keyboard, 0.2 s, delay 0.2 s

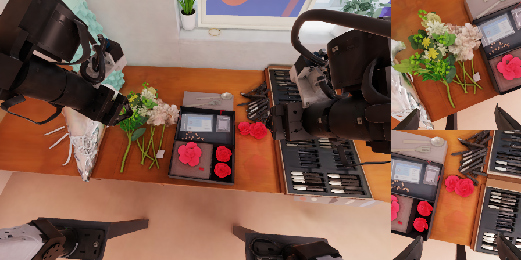R 191 336 179, -5 89 46, 100 1 10, 78. L -199 329 222, 18 93 33, 88 0 -48, 78. Camera 572, -3 90 43, 100 3 0

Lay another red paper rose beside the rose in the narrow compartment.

esc
